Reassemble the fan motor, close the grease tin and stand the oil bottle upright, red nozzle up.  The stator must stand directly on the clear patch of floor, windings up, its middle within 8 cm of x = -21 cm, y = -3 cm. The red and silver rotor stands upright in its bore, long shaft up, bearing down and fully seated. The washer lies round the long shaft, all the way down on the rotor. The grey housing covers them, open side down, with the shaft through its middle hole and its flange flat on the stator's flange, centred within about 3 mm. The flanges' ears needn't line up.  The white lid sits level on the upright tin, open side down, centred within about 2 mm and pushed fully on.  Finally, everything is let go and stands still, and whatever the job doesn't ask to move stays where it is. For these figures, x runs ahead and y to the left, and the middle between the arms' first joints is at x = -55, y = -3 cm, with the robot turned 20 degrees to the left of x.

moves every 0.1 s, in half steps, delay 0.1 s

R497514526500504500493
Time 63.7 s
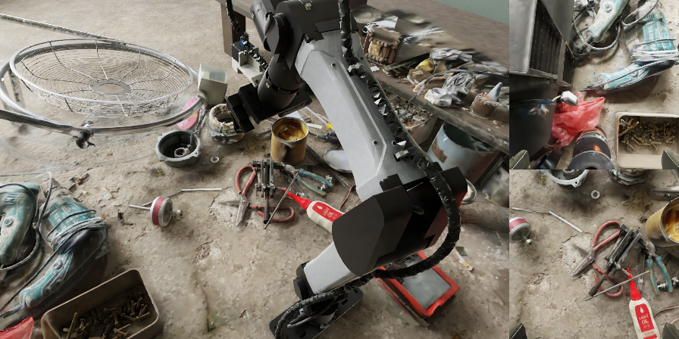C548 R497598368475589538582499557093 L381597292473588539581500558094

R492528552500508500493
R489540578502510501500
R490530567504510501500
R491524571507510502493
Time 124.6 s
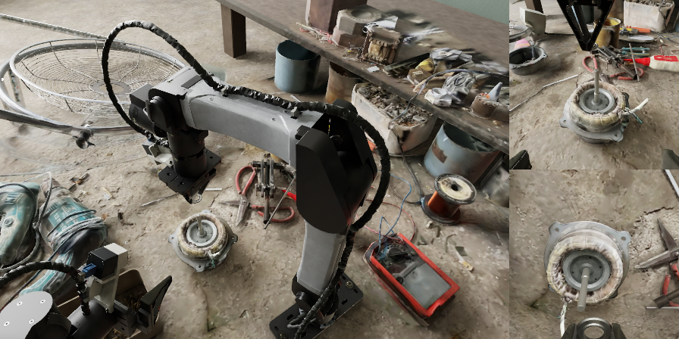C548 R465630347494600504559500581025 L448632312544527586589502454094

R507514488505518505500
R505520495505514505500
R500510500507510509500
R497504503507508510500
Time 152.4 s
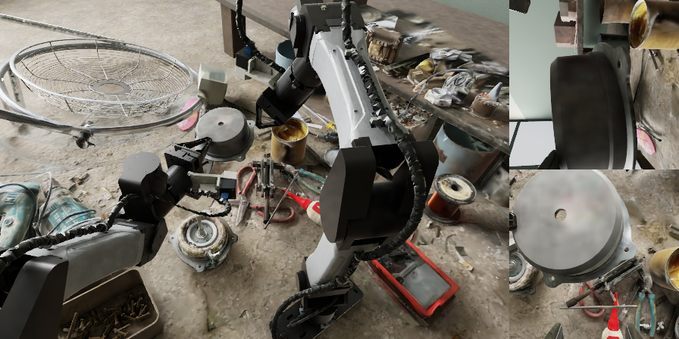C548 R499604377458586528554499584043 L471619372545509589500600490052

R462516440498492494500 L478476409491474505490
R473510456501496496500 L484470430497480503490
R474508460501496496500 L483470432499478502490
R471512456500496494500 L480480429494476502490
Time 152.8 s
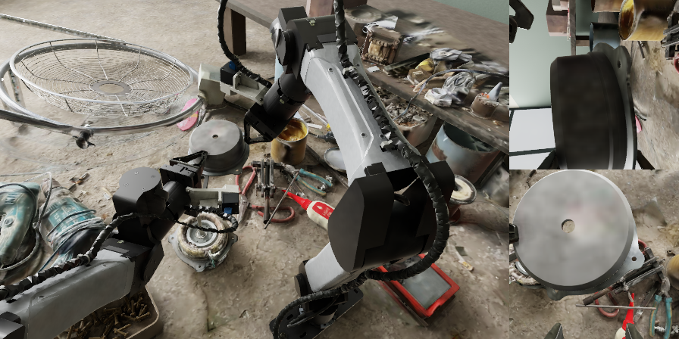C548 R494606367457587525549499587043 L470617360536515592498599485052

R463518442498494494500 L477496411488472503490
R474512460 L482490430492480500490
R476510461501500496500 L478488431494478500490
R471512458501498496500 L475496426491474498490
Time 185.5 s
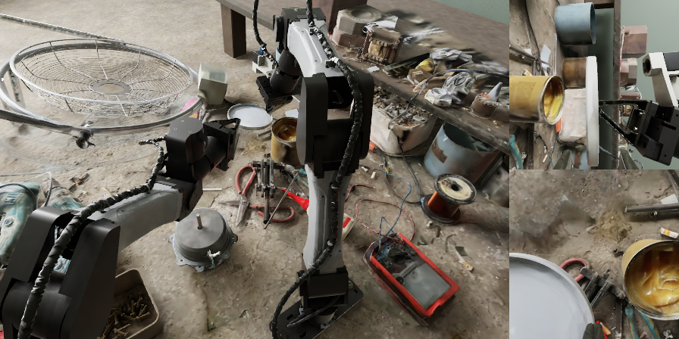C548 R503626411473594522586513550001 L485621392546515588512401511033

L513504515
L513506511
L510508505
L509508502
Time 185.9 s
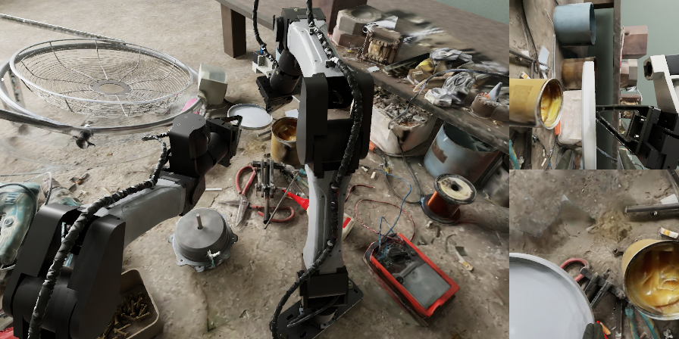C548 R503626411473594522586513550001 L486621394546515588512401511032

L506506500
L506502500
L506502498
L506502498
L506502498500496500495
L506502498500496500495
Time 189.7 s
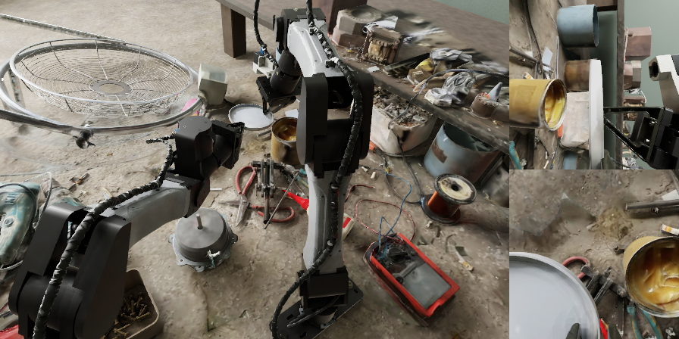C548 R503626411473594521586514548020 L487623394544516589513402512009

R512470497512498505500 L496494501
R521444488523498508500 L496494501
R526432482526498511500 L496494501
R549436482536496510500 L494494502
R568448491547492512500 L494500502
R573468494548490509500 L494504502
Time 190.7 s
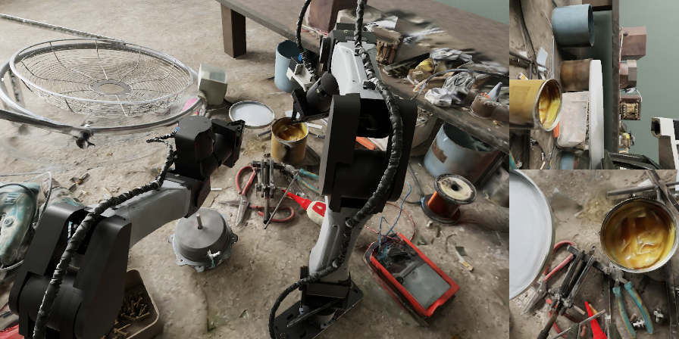C548 R521624399464586537587516547020 L487621394544514589512401509009

R573462508563482503500 L494506500
R567462508561482501500 L494506500
R544472515565482502500 L494508500516506541500
R521484521570482503500 L494508500536512581500
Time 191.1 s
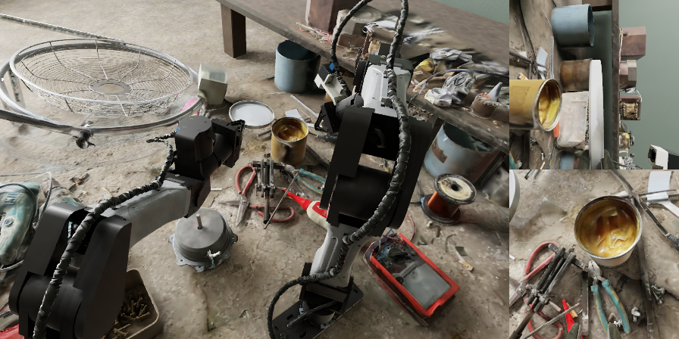C548 R534625396459576551586514549020 L487621394544514589513401509009

R507478523560482499500 L494506500551516614500
R507460531550486494500 L494506500561518632500
R510444537543488490500 L494508500565520641500
R510450528534492488500 L492508500567520647500
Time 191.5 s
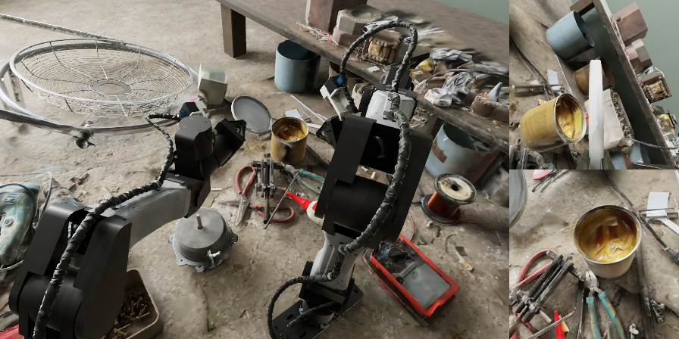C548 R534629396453565559583511554020 L487621394544514589557419484009

R510456520528494490500 L492506502569520649500
R509460518526494488500 L494506502570520651500
R509462516524494489500 L494506500570522651500
R511462516524496489500 L494508500568522651500
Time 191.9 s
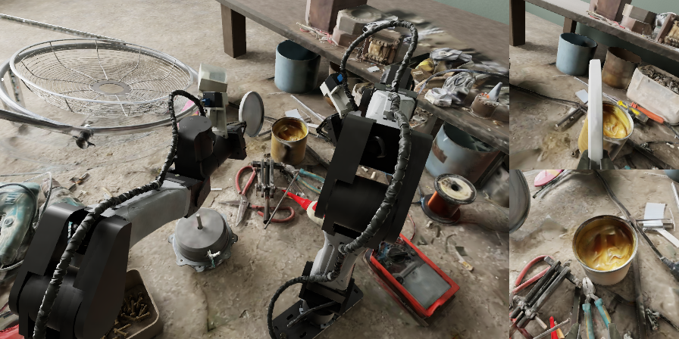C548 R534628397452563561583508556020 L487621394544514589589483458009

R510462514524496489500 L494508502568520651500
R510462514522496490500 L494506502568520651500
R508462514522496490500 L494506502568520651500
R508464514522496490500 L492506502568520651500
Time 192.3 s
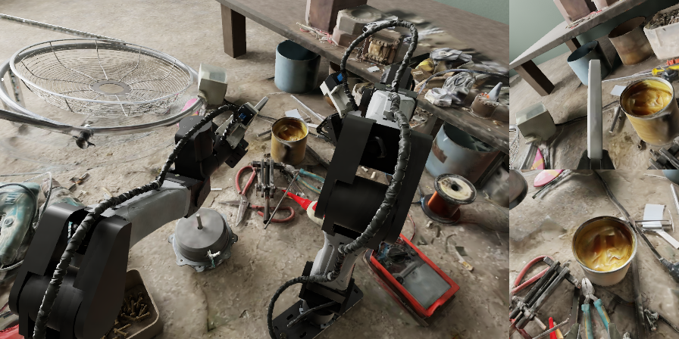C548 R534627397453563561583508556020 L487621394544514589569557456009

R510464514522496490500 L492504502568520649500
R510464514522496490500 L490504503568520649500
R510464514522496490500 L516508518545510608500
R510464514522496490500 L541514534526500568500
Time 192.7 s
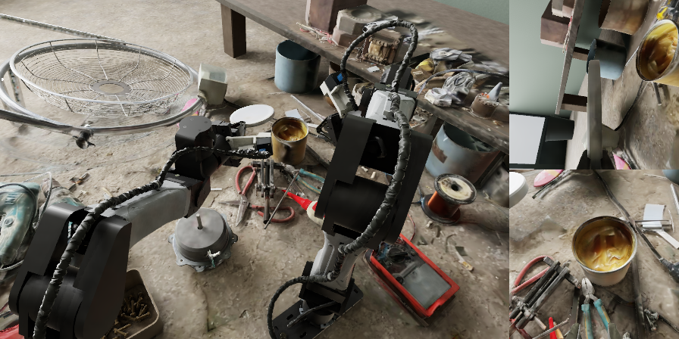C548 R534627397453563561583508556020 L488621394544515588510597479009

R508464514522496490500 L558520544507492533500
R508468512519496493500 L566538543495488518500
R507476509515496494500 L561550545488482510500
R507484509510498497500 L547548549487480506500
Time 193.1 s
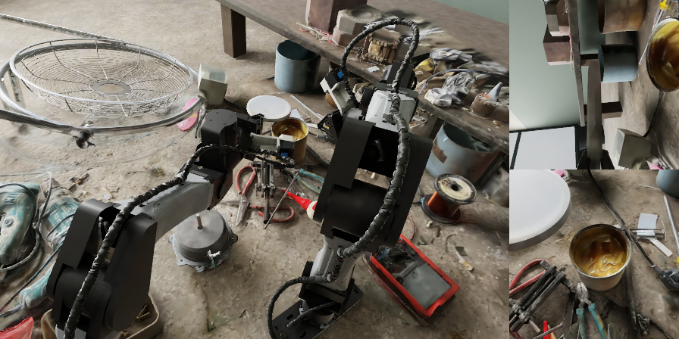C548 R534625398453561564582503557020 L500620400543512589492599490008

R504486507509498495500 L544548552485478504500
R504486507507498496500 L543548550484478502500
R504488507507498496500 L543546548484478501500
R504488507507500496500 L523546529482482501500
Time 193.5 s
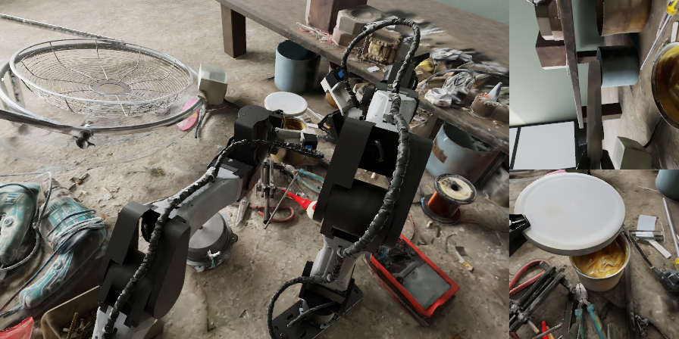C548 R535624398453560565582502557020 L511623408537512592492599490008

R504488507508500498500 L512558521482484503500
R504488507508500498500 L501566518482486503500
R502488506506498498500 L502564520486486502500
R498490501 L504568515484490502500
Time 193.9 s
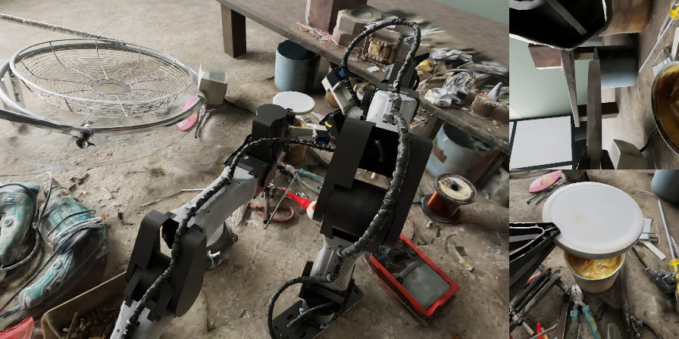C548 R536624399455560566582499557020 L516625411532513594494599488008

R496492499 L504570507485492504500
R494492500 L504562501487494504500
R491492498 L503552497488496503500
R494492500 L501548498490496503500
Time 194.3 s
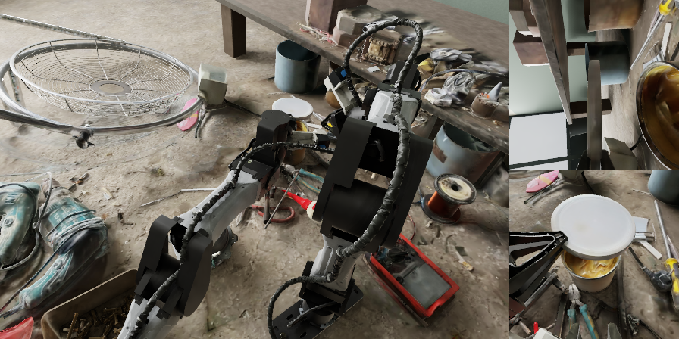C548 R537624399455559567583499556020 L517631413530516594494599485008

R496492499 L494548502490496501500
R496492501 L488552503490496501500
R496492501 L488554503490496503500
R496492501 L488550503490496503500
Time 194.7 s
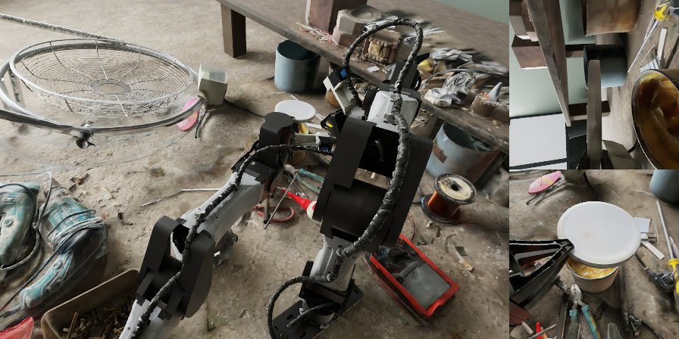C548 R536624399455559567583500556020 L518633412530516594494599485008

R496492501 L489540505492496502500
R496492501 L489534505492496500500
R496492501 L489534505492496500500
R496492501 L488532503494496500500
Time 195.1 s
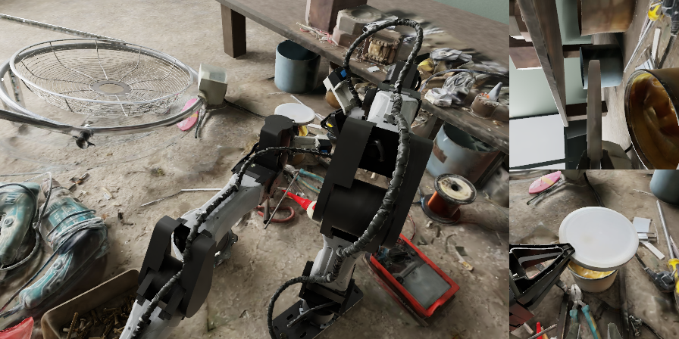C548 R536624399454559566582500557020 L518634412530517594493598484008

R499492502 L488530503494496502500
R499492502 L488530503494496502500
R499494502 L489526505492496502500
R499496502 L488526503494496502500
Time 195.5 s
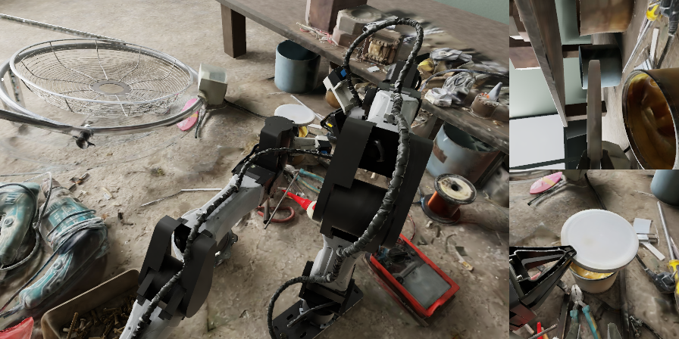C548 R536623399454559566582500557020 L518635412530517594493598484008

R499496502 L488526503492496502500
R499496502 L488526503492496502500
R499496502 L488526503492496502500
R499496502 L488526503492496502500
R501496502 L488526503492496502500
L488526503494496502500
L492524502494496502500
L496522501494498502500
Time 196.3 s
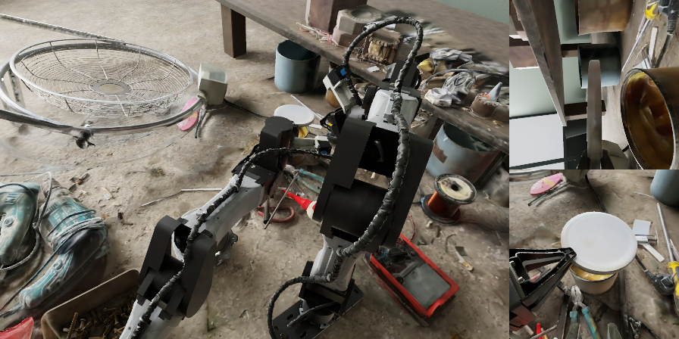C548 R536623399454559567582499557020 L518636412530518594493598483009

L496520501
L496516501
L496510501
L498508501
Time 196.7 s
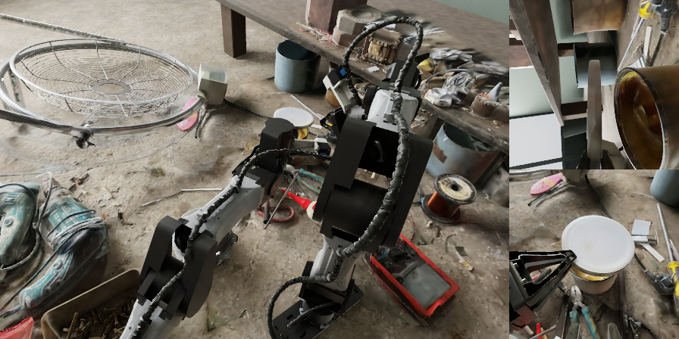C548 R536623399454559567582499557020 L517637412529519594492598482009

L496506501
L498506501
L496506501
L498506501
L495518504498498499500
L495526504497496497500
L493532504
L493532504
L495526504
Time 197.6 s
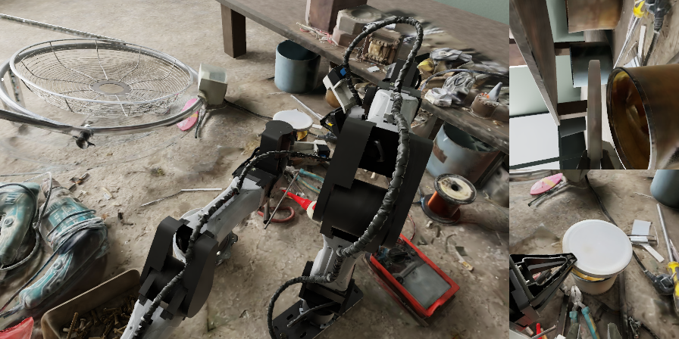C548 R536623399454559567582499557020 L517640412528521594493598480009

L497524503
L497524503
L497524503
L495520504
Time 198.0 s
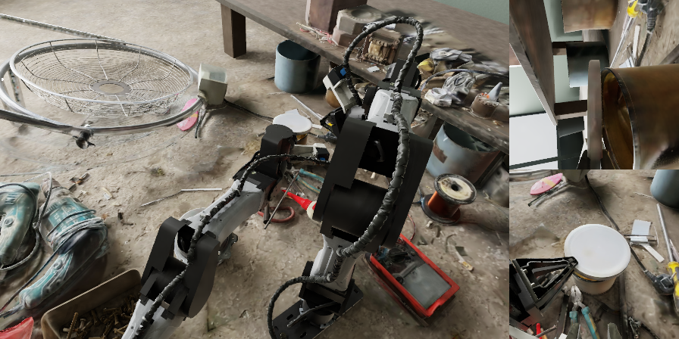C548 R536623399454559567582499557020 L517643412528521594493598480009

L494514502
L494510502
L496510501
L496508501
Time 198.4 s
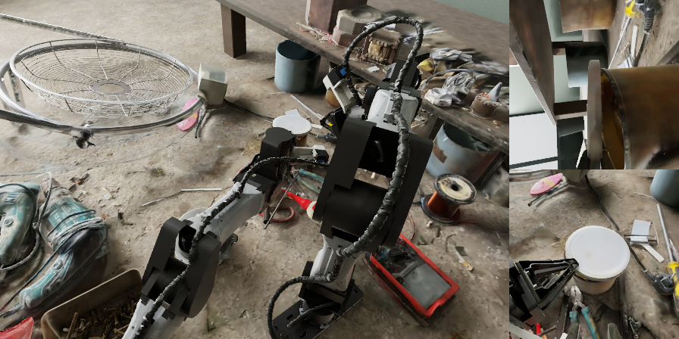C548 R536623399454559567582499557020 L517644412528520594494598481009

L494508502
L496508501
L494508502
L494508502
L496508501
L496508501
L496508501
L494508502
L496508501
L496508501
L496508501
L496508501
L496508501
L496508501
L496506501
L496506501
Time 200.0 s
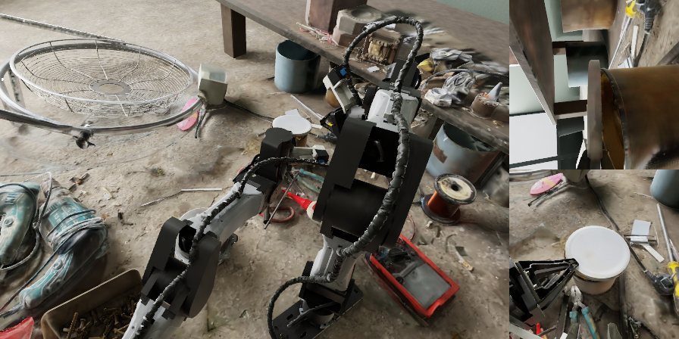C548 R536623399454559567582499557020 L517644412528520594494598481009

L496506501
L496506501
L496506501
L496506501
L495508497502498499500
L493510491
L492510488504498499500
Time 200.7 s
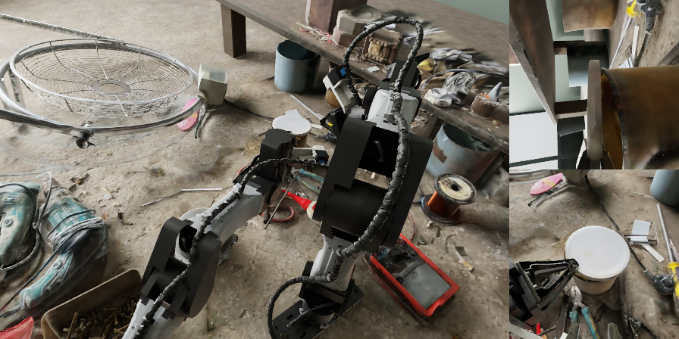C548 R536623399454559567582499557020 L517645412528518594495598483009

L491506484502500501500
L494502485
L497500488495500504500
L498492492491500507514
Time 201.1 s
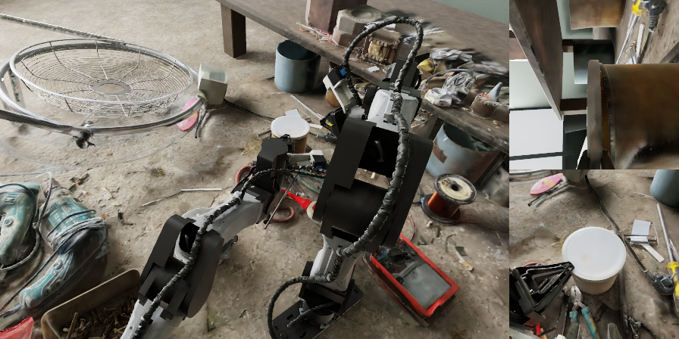C548 R536623399454559567582499557020 L516646411528512595498599488009

L498488494491500507513
L500490494490500507509
L500498494490500507500
L498498486490500507500
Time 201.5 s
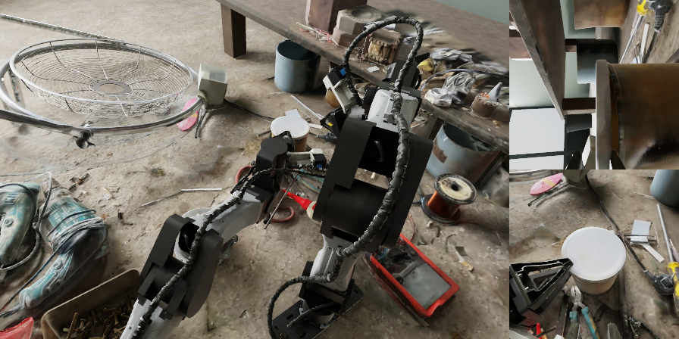C548 R536623399454559567582499557020 L516645411528510595499599489020

L494498479490500507500
L494496473490500507500
L496494470491500507500
L496476466495502504500
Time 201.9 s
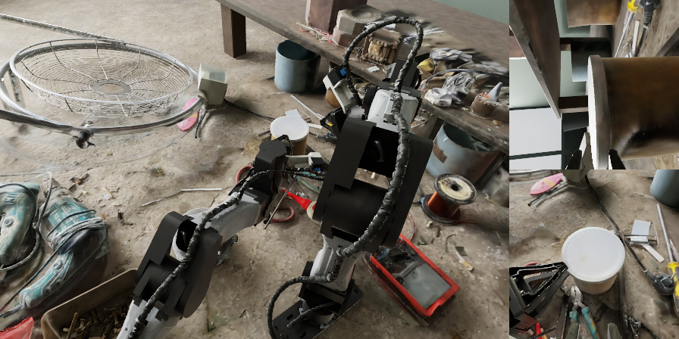C548 R536623399454559567582499557020 L514649408527515595496599485020

L496434464
L494398456507502496500
L494380450511502495500
L481360439515502494500
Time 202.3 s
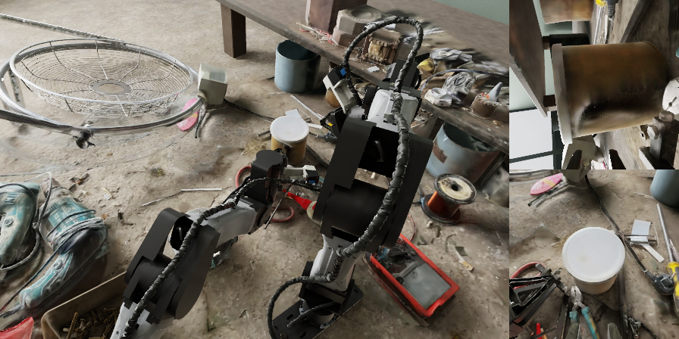C548 R536623399454559567582499557020 L510653402526524594492597478020

L492362457518502491500
L484352452520502490500
L496372470520502490500
L500402477514504492500
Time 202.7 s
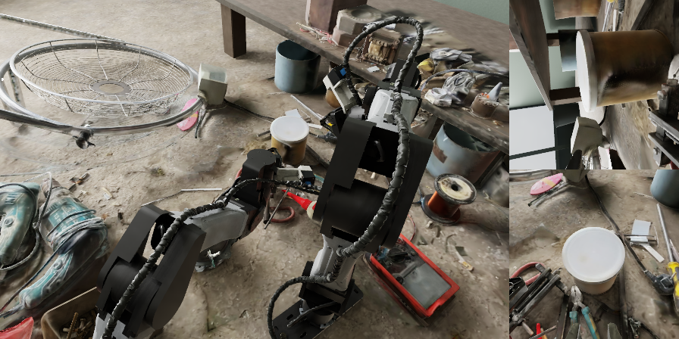C548 R536623399454559567582499557020 L506645395525523594493597478020

L509412493516504491500
L509426495512504492500
L511428495513504494500
L511428495513504494500
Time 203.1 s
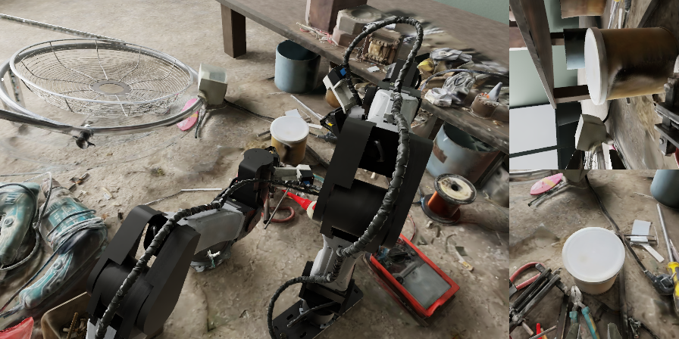C548 R536623399454559567582499557020 L505642393525522594493598479020

L511428495513504494500
L511428495513504494500
L511428495513504494500
L511428495513504494500
L509432495511502495500
L507444496509502495500
L507468496506502498500
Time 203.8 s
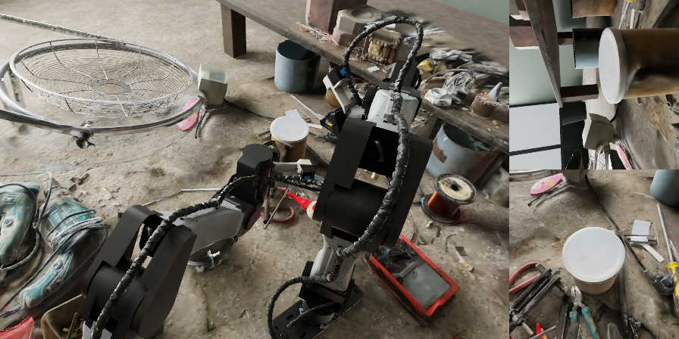C548 R536623399454559567582499557020 L505636393526518595495598483020

L508492498
L508502498
L508502498
L508502498
L508502498
L506502498
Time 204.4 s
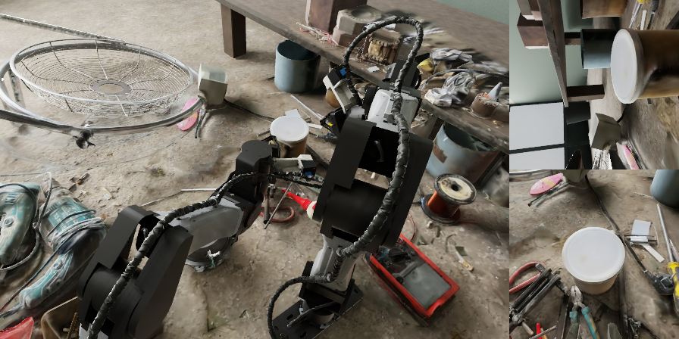C548 R536623399454559567582499557020 L505633393526516595496599485020

L504502499
hold
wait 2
R489508513491506496500 L486486479500504500500
R480516526481512491500 L471470458500508500500
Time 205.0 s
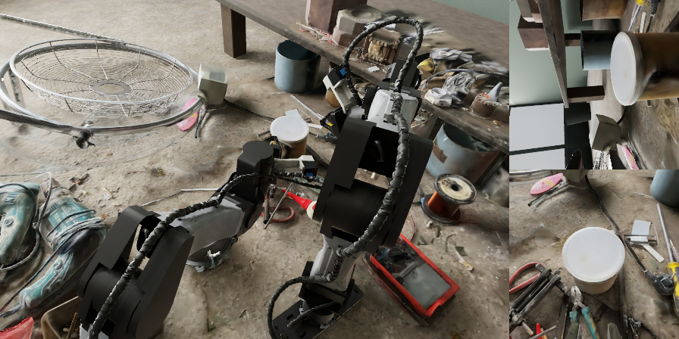C548 R536623399454559567582499557020 L506633393526516595496599485020

R475522536474516489500 L461456445500512500500
R480532539467522487492 L460432441505514496500
R488542539463528486492 L453426445507514496500
R491544536462530484495 L449442446505514496500
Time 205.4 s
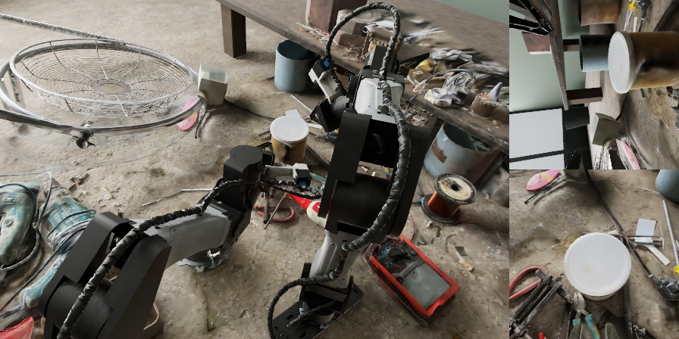C548 R530623405458566562583500556015 L501628383531518593494598483020

R489544534462530484500 L451458443502514499500
R491544534462530482500 L452468441502516499500
R492542531462530482500 L452472441500516500500
R492544531462530482494 L449474440500516500500
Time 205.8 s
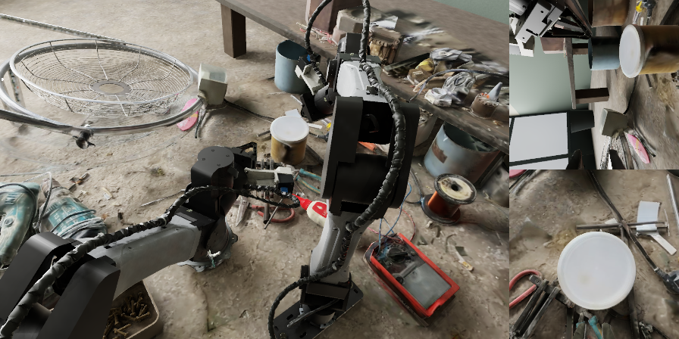C548 R525627411468578554587502548012 L493620373536517592494599485020

R491544527462530482494 L447474438500516500500
R491544526462530482500 L449482438500516500500
R492554523462530482496 L451486437498516501500
R495562520461528480500 L450492435497516503500
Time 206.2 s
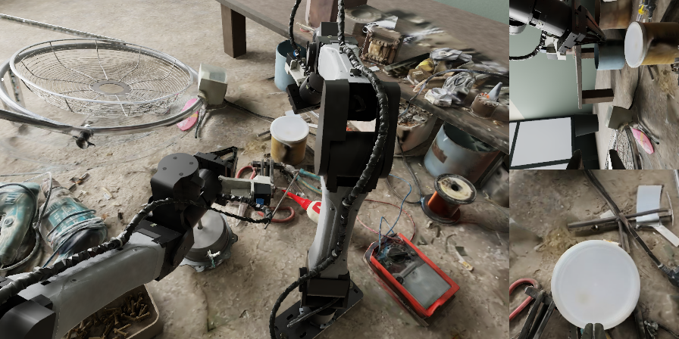C548 R521631419479587544592503539001 L484614363542514590494599487020

R496568516461528480500 L451494437495516504500
R502570508466524483500 L450496435495516504500
R506568500470520484500 L450500433492518502500
R510566497475518486500 L454508434490518503500
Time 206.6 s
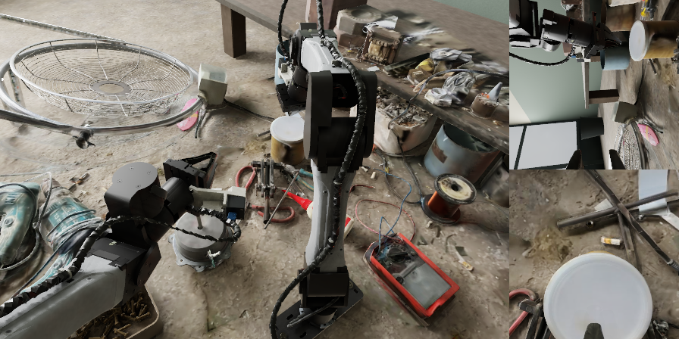C548 R518638423488594532595502531000 L474608353546512588493599490020

R510556497484514488500 L454510432488518503500
R509548493488510489500 L456510432488520503500
R507542490493506491500 L456512432487520504500
R509554481485504492500 L456514432487520504500
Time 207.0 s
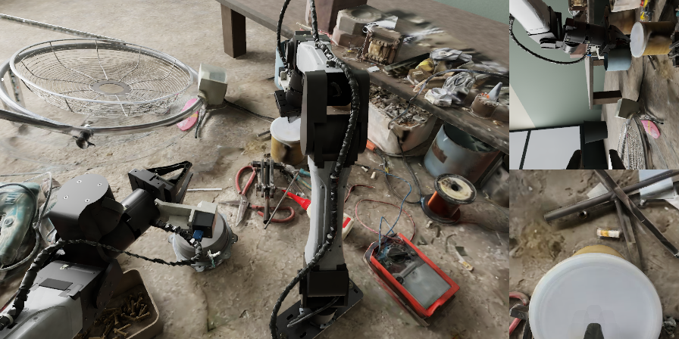C548 R518644424491596526597501526000 L465603343551511585492599492020

R508562471479504491500 L457516429486520502500
R509562466476504490500 L459520429484520502500
R510558468478504490500 L461520428484522501500
R508550471481504491500 L460520426484522501500
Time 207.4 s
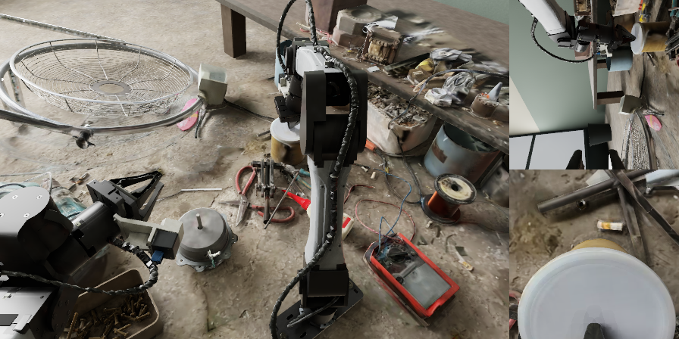C548 R519647422492597523597502526000 L455598333555510583491599494020

R506550471481504491500 L463522427481522499500
R506550471481504491500 L483530447481520499500
R506550471481502491500 L501534468482518497500
R505522482490502493500 L511532487484514496500
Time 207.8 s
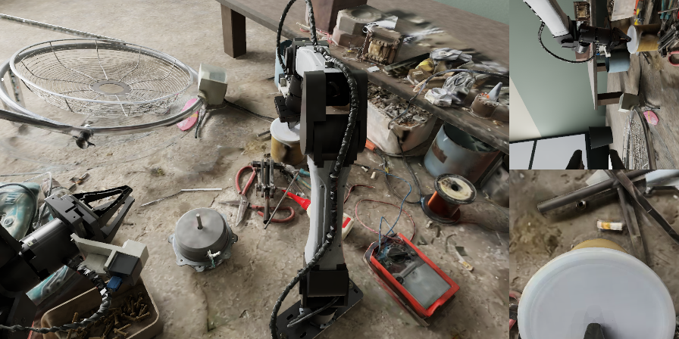C548 R519647422492597523597502525000 L448597324559512580488599493020

R504492493498502494500 L509526493486510496500
R503478497502502493500 L505524496486506496500
R508454483502500493514 L504522499488504495500
R510430470502498493506 L502522499489504497500
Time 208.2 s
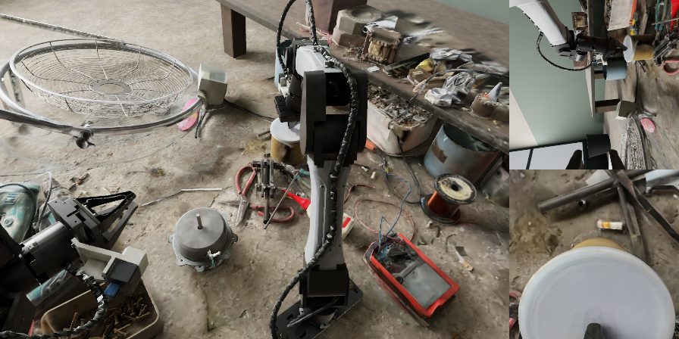C548 R519647422492597523597502525001 L449598323562513578488599492020

R511416459502498493500 L502522499489504497500
R519430436502488493500 L500520500489504497500
R528456417500480492507 L502520499489504497500
R531486406496476493507 L500520500488504495500
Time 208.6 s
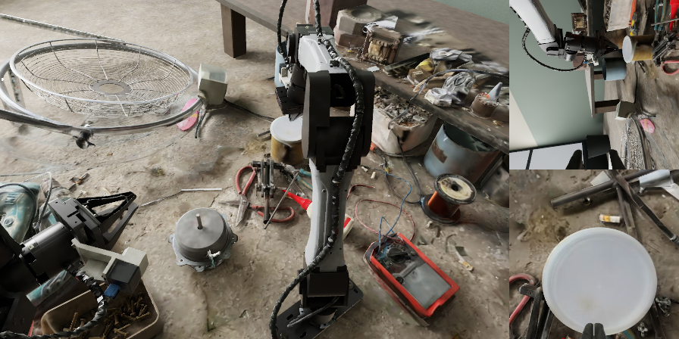C548 R519637417492596525596501528004 L449598323562514577488599492020

R535506405494472493514 L501520502488502495500
R536514409496470493510 L501518502489502497500
R532514414498468494505 L501518502489502497500
R529510419501466496509 L499518502489502497500
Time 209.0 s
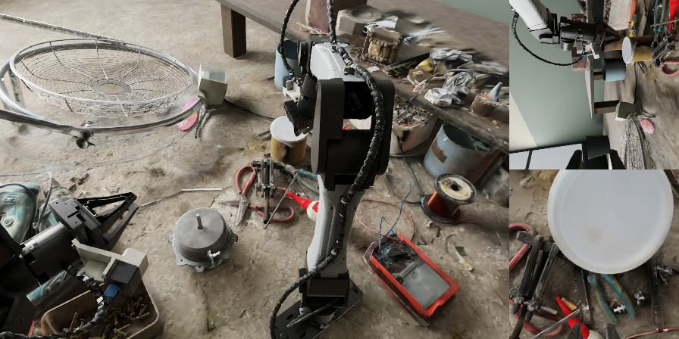C548 R524637401490598520592501540018 L449598323562514577488599492020

R529508421503464495509 L499518502491502496500
R529512421503466495505 L499516502491502496500
R528512417501464496509 L499516502491502496500
R526514418501464496509 L499516502491502496500
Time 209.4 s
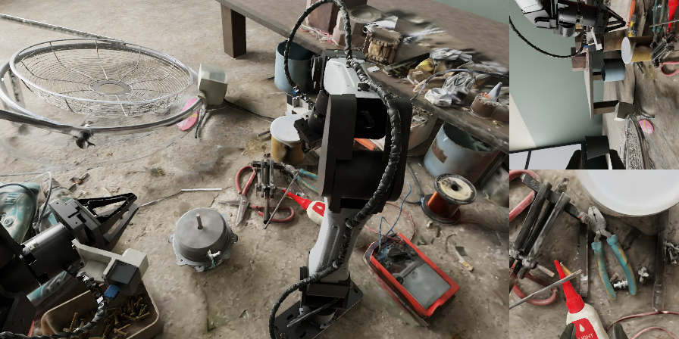C548 R528638388488598518585500553029 L449598322562514577488599492020

R526514422501466496505 L501516502491502496500
R516512439499474496500 L501516502491502496500
R514512448498476499509 L499516502491502496500
R511514451496478499509 L499516502491502496500
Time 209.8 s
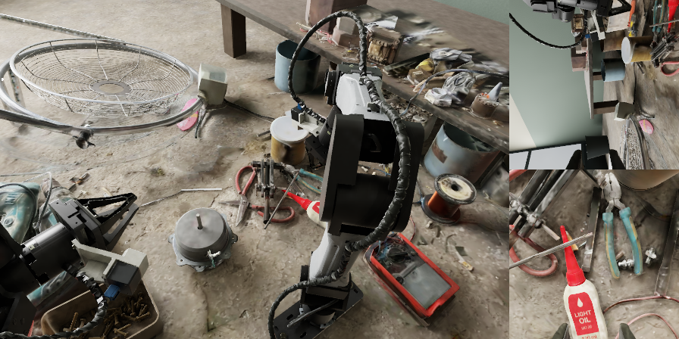C548 R532639379487597519577498564037 L449598322562514577488599492020

R511516445494482500505 L499516502491502496500
R508514448493484498500 L499516502491502496500
R505510453496486499500 L501516502491502496500
R505512459494488500500 L499516502491502496500
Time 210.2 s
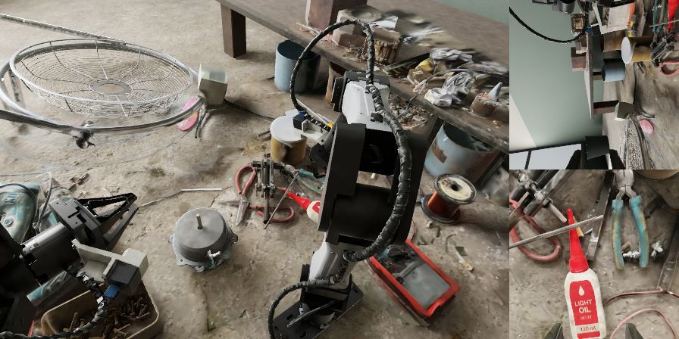C548 R534640374486597518572497570043 L449598322562514577488599492020

R505512459494490500500 L501516502491502496500
R504512462492490500500 L501516502491502496500
R503512460492490500500 L499516502491502496500
R502512462492492500500 L499514502491502496500
